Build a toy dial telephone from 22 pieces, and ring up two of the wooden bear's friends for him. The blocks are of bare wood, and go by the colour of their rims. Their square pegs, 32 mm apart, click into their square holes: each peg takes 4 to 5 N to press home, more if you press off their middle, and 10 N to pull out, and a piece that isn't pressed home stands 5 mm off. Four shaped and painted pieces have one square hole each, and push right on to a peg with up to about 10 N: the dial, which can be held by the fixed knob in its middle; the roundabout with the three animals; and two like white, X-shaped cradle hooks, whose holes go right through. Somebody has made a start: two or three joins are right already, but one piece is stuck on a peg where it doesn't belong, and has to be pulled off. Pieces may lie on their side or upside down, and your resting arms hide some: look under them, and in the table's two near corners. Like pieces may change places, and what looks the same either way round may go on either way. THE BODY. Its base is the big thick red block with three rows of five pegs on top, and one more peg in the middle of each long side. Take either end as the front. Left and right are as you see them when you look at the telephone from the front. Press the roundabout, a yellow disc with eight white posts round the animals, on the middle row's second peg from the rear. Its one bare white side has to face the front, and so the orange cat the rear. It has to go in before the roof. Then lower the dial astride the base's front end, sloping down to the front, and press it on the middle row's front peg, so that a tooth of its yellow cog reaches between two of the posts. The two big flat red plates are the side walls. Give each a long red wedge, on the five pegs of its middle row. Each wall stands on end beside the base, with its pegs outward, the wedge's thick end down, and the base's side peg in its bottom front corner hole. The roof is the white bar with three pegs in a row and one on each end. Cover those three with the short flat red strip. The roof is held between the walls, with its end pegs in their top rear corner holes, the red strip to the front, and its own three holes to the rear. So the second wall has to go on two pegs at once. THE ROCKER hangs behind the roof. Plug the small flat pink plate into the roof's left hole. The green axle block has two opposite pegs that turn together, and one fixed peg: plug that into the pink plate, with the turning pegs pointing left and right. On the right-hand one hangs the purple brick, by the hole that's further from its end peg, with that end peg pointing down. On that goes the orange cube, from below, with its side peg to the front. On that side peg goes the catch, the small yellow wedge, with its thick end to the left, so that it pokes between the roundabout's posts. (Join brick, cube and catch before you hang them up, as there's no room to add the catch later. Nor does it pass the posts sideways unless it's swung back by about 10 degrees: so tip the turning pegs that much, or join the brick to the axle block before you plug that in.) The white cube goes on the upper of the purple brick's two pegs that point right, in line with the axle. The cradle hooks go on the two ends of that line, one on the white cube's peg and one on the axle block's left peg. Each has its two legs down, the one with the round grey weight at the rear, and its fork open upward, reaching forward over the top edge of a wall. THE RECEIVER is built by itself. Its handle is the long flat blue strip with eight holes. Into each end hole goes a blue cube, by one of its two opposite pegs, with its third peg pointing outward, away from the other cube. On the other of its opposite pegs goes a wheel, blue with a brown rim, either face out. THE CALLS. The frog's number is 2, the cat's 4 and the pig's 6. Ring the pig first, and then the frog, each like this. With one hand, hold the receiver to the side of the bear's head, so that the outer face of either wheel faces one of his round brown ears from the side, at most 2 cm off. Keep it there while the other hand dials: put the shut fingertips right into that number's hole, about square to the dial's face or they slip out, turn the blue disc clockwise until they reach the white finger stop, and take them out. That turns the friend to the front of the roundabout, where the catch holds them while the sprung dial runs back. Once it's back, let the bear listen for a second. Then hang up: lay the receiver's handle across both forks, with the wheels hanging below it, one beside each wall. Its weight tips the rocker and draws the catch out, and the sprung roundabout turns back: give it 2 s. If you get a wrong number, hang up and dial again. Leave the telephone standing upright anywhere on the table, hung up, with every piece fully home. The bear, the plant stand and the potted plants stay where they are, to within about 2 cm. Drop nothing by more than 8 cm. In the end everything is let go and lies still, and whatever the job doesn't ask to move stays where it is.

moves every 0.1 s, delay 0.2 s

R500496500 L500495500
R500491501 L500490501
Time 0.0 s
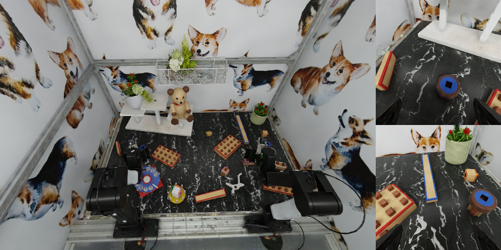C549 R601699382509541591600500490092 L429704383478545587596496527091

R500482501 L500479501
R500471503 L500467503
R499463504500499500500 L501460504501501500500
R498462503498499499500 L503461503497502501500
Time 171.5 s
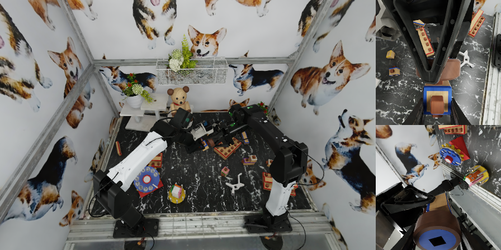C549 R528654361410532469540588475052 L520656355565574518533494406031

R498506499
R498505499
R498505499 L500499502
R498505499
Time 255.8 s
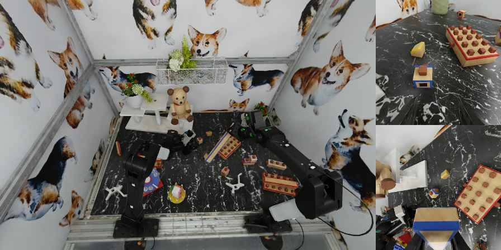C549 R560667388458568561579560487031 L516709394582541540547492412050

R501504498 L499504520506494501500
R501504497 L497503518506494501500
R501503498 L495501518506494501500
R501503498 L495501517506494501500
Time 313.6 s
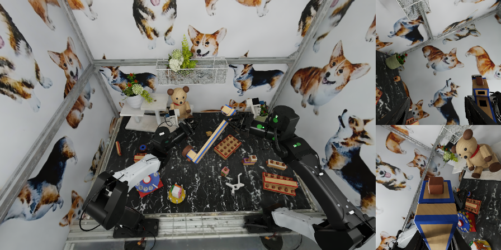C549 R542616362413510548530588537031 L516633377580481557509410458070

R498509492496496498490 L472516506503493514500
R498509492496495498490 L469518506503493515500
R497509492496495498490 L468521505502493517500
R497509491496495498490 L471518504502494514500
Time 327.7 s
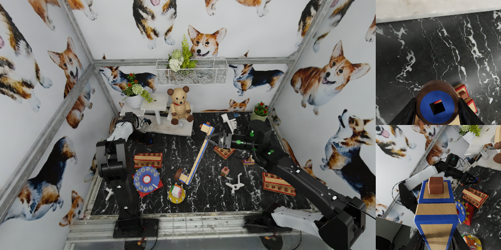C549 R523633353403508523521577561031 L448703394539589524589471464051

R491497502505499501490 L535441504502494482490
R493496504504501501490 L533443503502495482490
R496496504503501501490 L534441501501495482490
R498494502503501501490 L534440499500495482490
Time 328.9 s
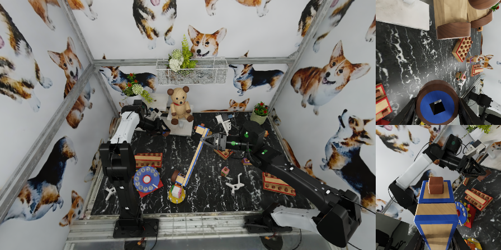C549 R518634352402507520518574565031 L476673391572568513570429491051

R500493503503502501490 L528439482495498483490
R500493502503502501490 L526442482496498484490
R500493502503501501490 L526441480495499484490
R500493502503501501490 L525439478494499484490
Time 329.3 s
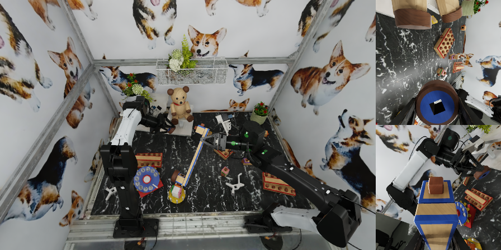C549 R518634352402507520518574565031 L484662387580559508560420502051

R500493502503501501490 L523440479495500484490
R500493502503501501490 L522441476494500484490
R500493502503502501490 L521441474493500484490
R500494502503501501490 L519443474494501485490
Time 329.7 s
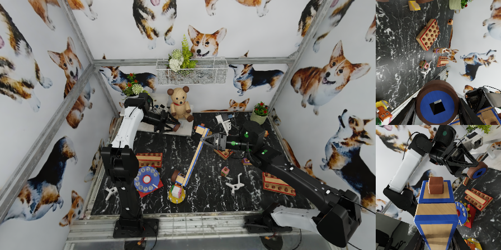C549 R518634352402507520518574565031 L490652383586551504551415511051

R500494502503501501490 L520440472493501485490
R500494502 L518442472493502485490
R500495502 L516446472494502486490
R500495502 L512454476497501488490
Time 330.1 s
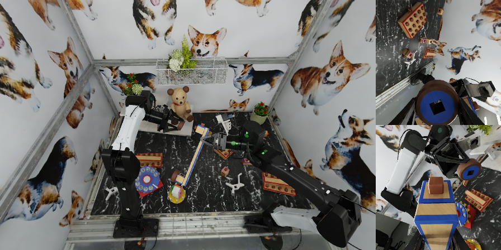C549 R518633353402507520518574565031 L496641377591540497540412525051

R500495502 L510460479498501490490
R500495501 L509463480500501491490
R500495501 L509467482501502492490
R500495501 L508469484502502493490
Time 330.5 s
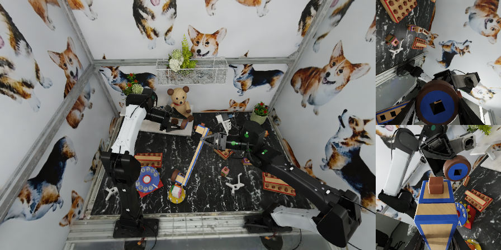C549 R518633353402506520518574565031 L500633372594533493533412534051

R500495501 L507471486503501493490
R500495501 L507473487505501494490
R500495501 L508475488507501494490
R500495501 L507477489508501495490
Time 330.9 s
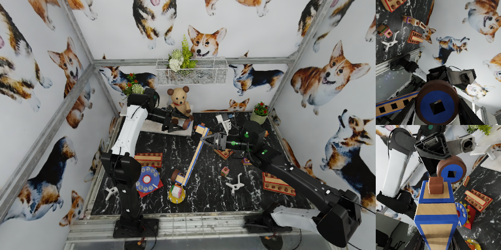C549 R518633353402507520518573565031 L503631369595530490531414540051

R500495501 L506480491509501495490
R500496500 L505481493509500495490
R500496500 L503481494509500495490
R500496500 L502480495510501495490
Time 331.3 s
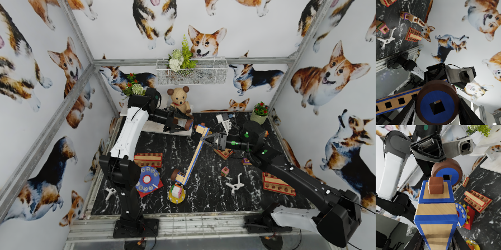C549 R518633353402506521519573566031 L505630367595529490530414541051

R500496500 L501479496510501495490
R500496500 L501480496510501496490
R500496500 L501480496509501496490
R500496500 L501481496509501496490
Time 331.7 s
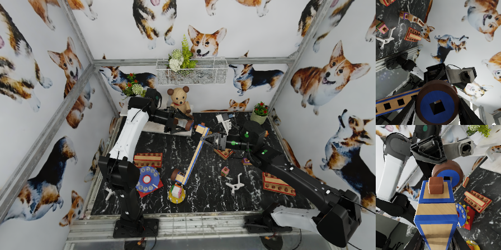C549 R518633353402506521519573566031 L505630367595528490530414541051

R500497500 L501480496510501496490
R500497500 L501480496510501496490
L501480496510501496490
L501481496510501496490
L501480496510501496490
L500481496510501496490
L500481495510501496490
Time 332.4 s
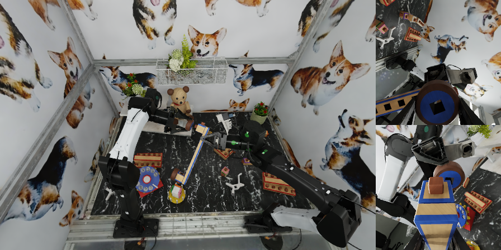C549 R518632353402506521518572566031 L505630367595528490530414542051

L500481495510501496490
L500481495510501496490
L500481495510501496490
L500481495510501496490
L500482495508501496490
L500486496506501497490
L501493499503501498490
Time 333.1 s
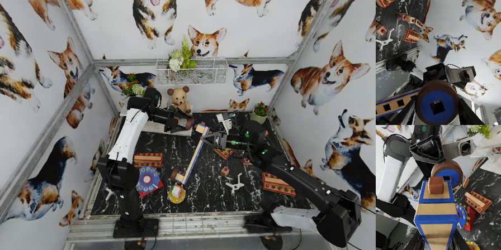C549 R518632353402506521518572567031 L505628367596527491529412538051

L501497501
L501497502
L501497501
L501497501
L501497502
L503498499
L508498495502501498490
L510499493
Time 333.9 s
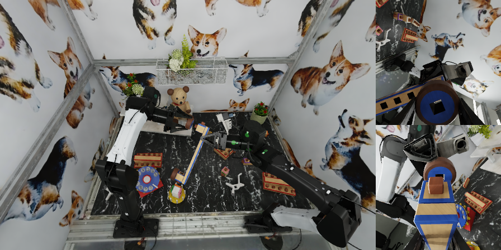C549 R518632353402506521518572567031 L505626366596526492527410535051

L507498494
L503497500
L501499503
L501501503
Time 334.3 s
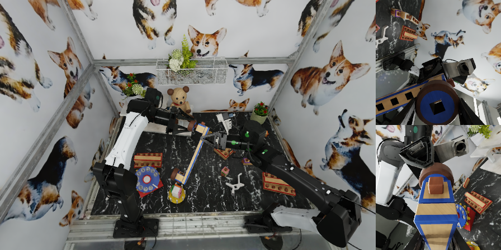C549 R518632353402506521518572567031 L508625363596525490527410534051

L500502503
L500501502
L500501502
L500501502
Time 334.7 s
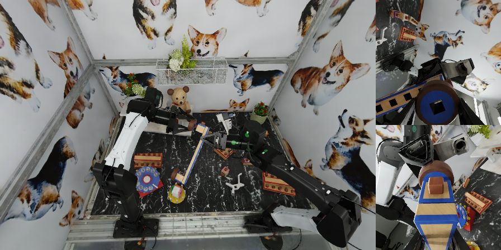C549 R518632353402506521518572567031 L508625363597525491526409533051

L500501502
L500501502
L500501502
L500501502
L500502501
L500502501
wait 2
